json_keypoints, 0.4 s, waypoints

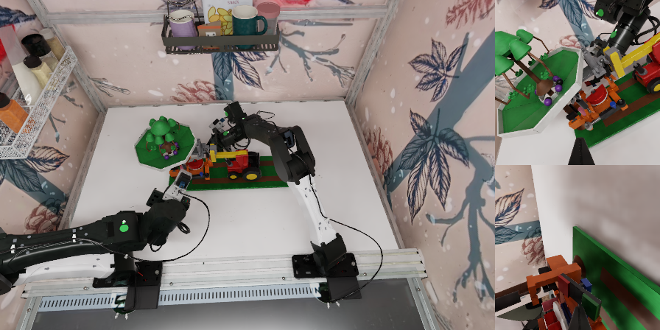R 425 84 74, -14 86 -48, 3 -48 -87, 0. L 204 138 213, 95 -11 -29, -25 -84 -48, 0. Camera -193 -48 893, 55 -3 -83, -4 -100 0
{"right": {"points": [441.3, -20.1, 132.2, 424.3, 88.4, 82.8, 424.9, 78.8, 65.4]}, "left": {"points": [90.3, 151.5, 248.3, 201.8, 129.5, 208.5, 206.7, 146.4, 218.2]}}

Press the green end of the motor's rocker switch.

{"right": {"points": [444.4, -19.8, 151.9, 428.2, 90.2, 105.5, 429.5, 80.9, 87.6]}, "left": {"points": [90.3, 151.4, 248.1, 201.8, 129.4, 208.4, 206.8, 146.2, 218.0]}}
